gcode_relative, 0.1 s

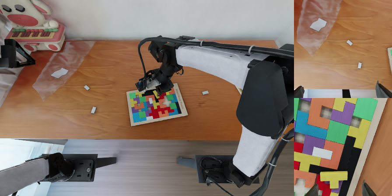R 333 -38 49, -4 25 -97, 89 45 8, 56. L 274 359 304, 43 0 -90, 3 -100 1, 92. Camera 53 -1 558, 42 1 -91, 1 -100 0

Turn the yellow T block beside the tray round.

T1 G91 G1 X-0.3 Y-0.3 Z-0.4
